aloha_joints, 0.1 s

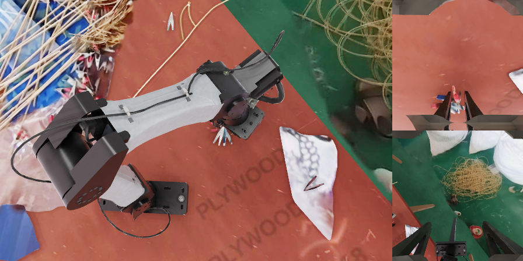R joints -14 76 99 -83 -7 -11, 276 -357 327, 51 -1 -86, -1 -100 0, 92. L joints -50 97 52 -46 0 -16, 169 103 17, -1 1 -100, -57 -82 0, 25. Camera 2 -4 844, 17 23 -96, 5 -97 -23
[-0.878, 1.697, 0.915, -0.801, 0.005, -0.272, 0.27, -0.240, 1.332, 1.729, -1.446, -0.114, -0.198, 1.00]

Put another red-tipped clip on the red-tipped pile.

[-0.877, 1.705, 0.909, -0.794, 0.005, -0.264, 0.21, -0.240, 1.332, 1.729, -1.446, -0.114, -0.198, 1.00]
